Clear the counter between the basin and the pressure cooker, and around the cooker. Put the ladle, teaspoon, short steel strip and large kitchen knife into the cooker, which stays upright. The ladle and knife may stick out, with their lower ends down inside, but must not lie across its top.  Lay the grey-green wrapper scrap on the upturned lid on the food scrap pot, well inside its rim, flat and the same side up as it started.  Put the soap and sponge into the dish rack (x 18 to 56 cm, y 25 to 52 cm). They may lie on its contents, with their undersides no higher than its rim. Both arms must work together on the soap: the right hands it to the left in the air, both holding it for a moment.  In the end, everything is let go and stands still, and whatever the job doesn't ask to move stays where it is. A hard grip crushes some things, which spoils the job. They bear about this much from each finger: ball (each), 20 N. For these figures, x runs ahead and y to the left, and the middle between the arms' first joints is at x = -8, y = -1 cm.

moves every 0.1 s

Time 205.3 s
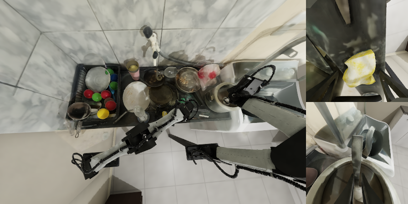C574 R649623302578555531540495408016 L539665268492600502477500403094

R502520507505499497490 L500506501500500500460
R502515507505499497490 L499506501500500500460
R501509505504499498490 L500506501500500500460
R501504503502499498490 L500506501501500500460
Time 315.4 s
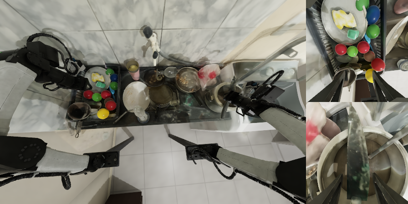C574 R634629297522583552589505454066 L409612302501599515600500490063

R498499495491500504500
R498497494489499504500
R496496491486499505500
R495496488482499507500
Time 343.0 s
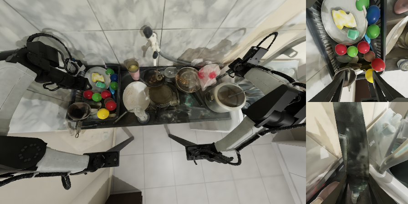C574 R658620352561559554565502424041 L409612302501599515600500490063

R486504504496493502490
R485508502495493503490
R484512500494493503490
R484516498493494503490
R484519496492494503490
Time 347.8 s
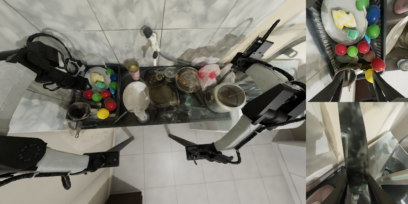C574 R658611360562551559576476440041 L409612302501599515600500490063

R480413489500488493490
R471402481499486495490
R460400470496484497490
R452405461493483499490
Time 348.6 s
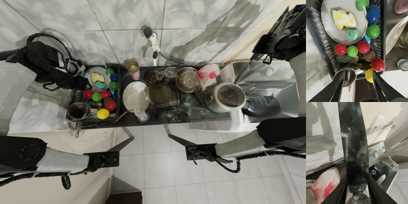C574 R640573344554556563584466457041 L409612302501599515600500490063

R432517447472481500490
R431527449471479499490
R434529455472476498490
R436529459474474498490
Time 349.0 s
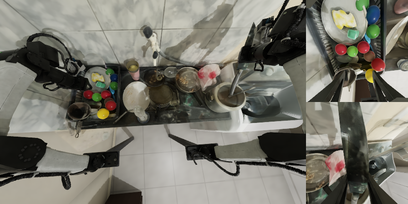C574 R620581334544570557589458483041 L409612302501599515600500490063

R438526461476472499490
R439525460477470500490
R439524458478468501490
R439525456478467501490
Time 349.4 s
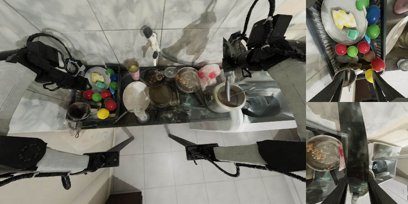C574 R603589328532579552589456513041 L409612302501599515600500490063

R439525453478466502490
R440525451478465502490
R442525447478464502490
R444525444478464503490
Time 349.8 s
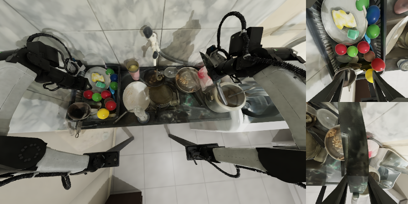C574 R586597321517587546580460546041 L409612302501599515600500490063

R446524441478464503490
R448524439478463503490
R450523435478463503490
R452522432478462503490
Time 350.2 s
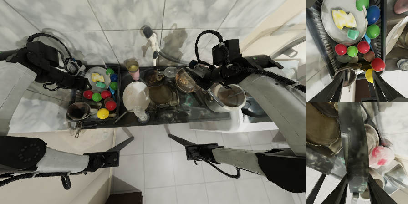C574 R571605311505594535560469574041 L409612302501599515600500490063

R455521429478462504490
R457520427479461504490
R461519425479460504490
R463519424479459504490
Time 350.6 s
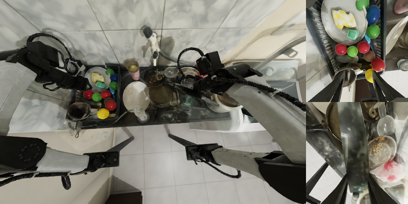C574 R557612298494597522530481593041 L409612302501599515600500490063

R466519423480458504490
R469519423481457504490
R474520425484455503490
R477520430487454503490
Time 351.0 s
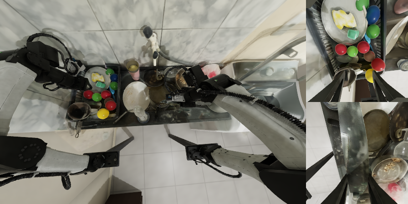C574 R547620284489599507491492599041 L409612302501599515600500490063

R481524442494452500490
R483527455500450499490
R492533473506453494490
R501536487511457490490
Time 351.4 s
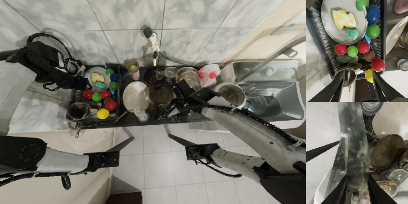C574 R540630275489599505449490585041 L409612302501599515600500490063

R510541493511467489490
R515546493509475488490
R516549486504483490490
R516551480500487491490
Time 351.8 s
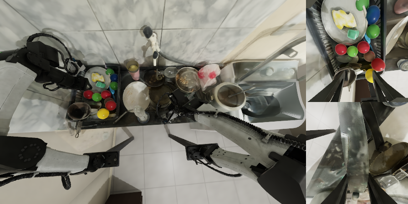C574 R542643275495599515431486571041 L409612302501599515600500490063

R515547477496490493490
R515544476495491494490
R519538471491493493490
R525533464488495491490
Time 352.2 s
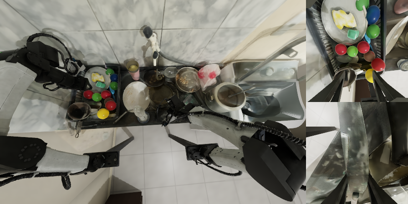C574 R544655273498599514428489568041 L409612302501599515600500490063

R523522466488496491490
R520514470490496493490
R517508474491496494490
R517507474491496494490
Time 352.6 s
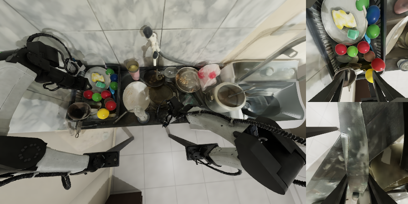C574 R544658272499599512428491568041 L409612302501599515600500490063

R517507473491496494490
R518507473491496494490
R516506475492497494490
R512502481493498495490
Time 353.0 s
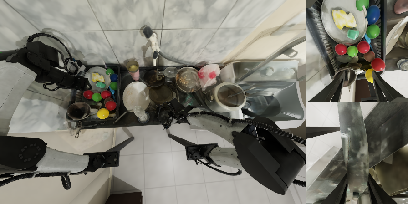C574 R547660268502600508426496567041 L409612302501599515600500490063

R507499487495499497490
R504499491496499498490
R502498494
R501498497
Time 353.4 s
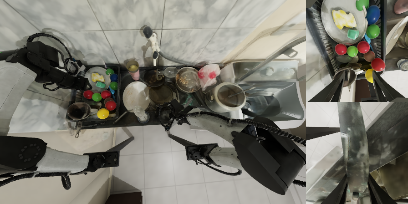C574 R549660265505600505425500566041 L409612302501599515600500490063

R500498499
R499498500
R498498501
R498498502
R498499502
R498499502
R498498502
R498499502
R498499502
R499499502
R499499502
R499499502
hold
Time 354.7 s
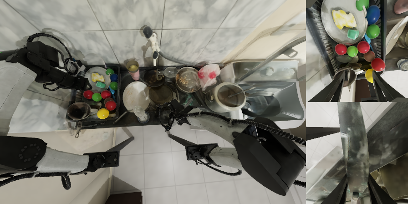C574 R549659265505600504425501566041 L409612302501599515600500490063

hold
R505504507
R510508512
R514512516
R517516520501500500490
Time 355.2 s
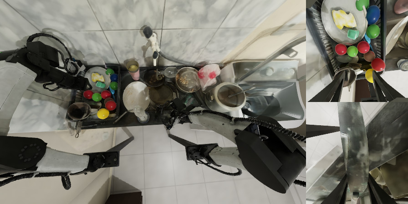C574 R552660268505600505425500567041 L409612302501599515600500490063

R516519519
R516521518
R514517518
R512515520
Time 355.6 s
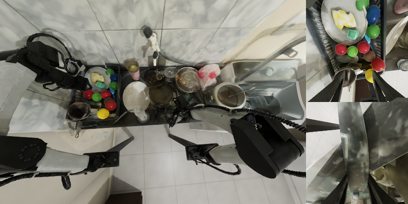C574 R558663271505600504426502567041 L409612302501599515600500490063

R509513519
R507513517
R504511512
R502510508
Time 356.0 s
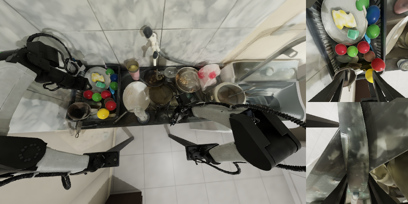C574 R560665274505600505425501566041 L409612302501599515600500490063

R500509507
R500509507
R500509507501501500520
R500509506501501500520
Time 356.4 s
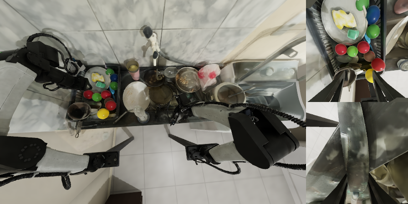C574 R560666275505600505424500565050 L409612302501599515600500490063

R500507505501501500518
R501505502
R502503499
R502502498
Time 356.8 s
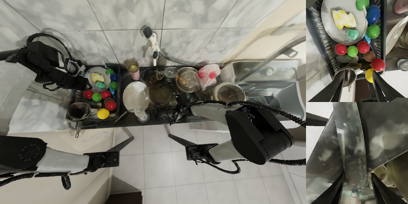C574 R559667277504600506425499566060 L409612302501599515600500490063

R501501498
R501501498
R501490498
R501478498
R501463498500503500500
R500449498502506501500
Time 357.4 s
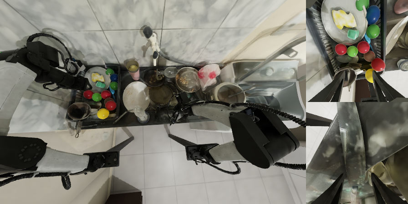C574 R559662277504600507425499566060 L409612302501599515600500490063

R498445497506516504500
R499450492508526507500
R498463488511540510500
R498474484513549513500
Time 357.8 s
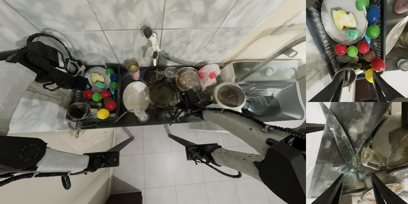C574 R558648279499598519445484582060 L409612302501599515600500490063

R497487483514555515500
R493491491519558517500
R491493500524561519500
R491493505527563521500
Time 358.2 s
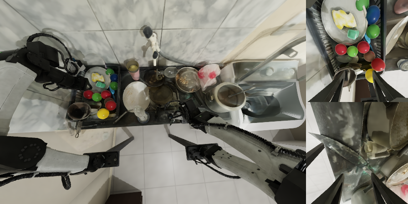C574 R558648272502595531494469595060 L409612302501599515600500490063

R491493508529563523500
R492493510531564524500
R493493511533564525500
R495495510533564526500
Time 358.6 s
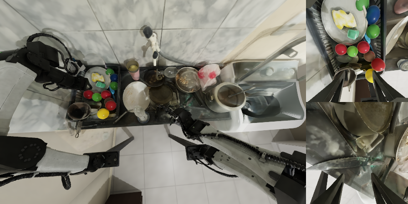C574 R555649272510586550549452573060 L409612302501599515600500490063

R499499508533564526500
R503501505533563526500
R503499505534561526500
R501496507536559526500
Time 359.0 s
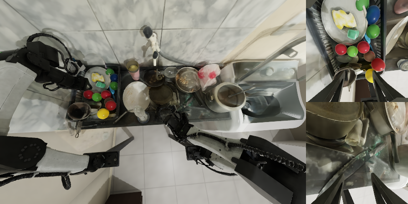C574 R555654271527576559586453521060 L409612302501599515600500490063

R499494508537557526500
R503496503536555524500
R509498498533552521500
R512499495531549518500
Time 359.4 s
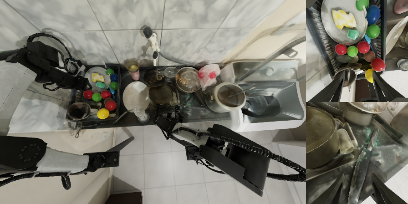C574 R552656273542567561590477462060 L409612302501599515600500490063

R513496495527541514500
R513494494523533510500
R513491493516521504500
R512489494511511499500
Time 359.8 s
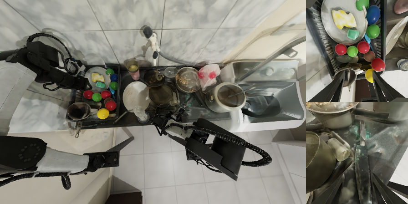C574 R553658272552564557574499433060 L409612302501599515600500490063

R511489495507505496500
R509489496505501494500
R508490496503500494500
R507490497503499493500
